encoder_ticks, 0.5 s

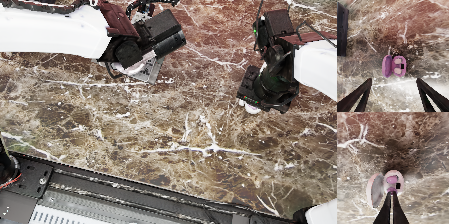R joints 24 91 53 -43 -1 36, 268 -177 38, 14 8 -99, -18 -98 -11, 3. L joints -47 100 64 -43 -33 -41, 291 113 69, 49 25 -84, -1 -96 -29, 91. Camera -94 -70 700, 40 10 -91, 23 -97 0
2325,3086,2654,1563,2034,2452,3,1515,3191,2774,1553,1676,1584,91

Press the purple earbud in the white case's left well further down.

2323,3051,2656,1546,2031,2439,2,1515,3191,2774,1553,1676,1584,92
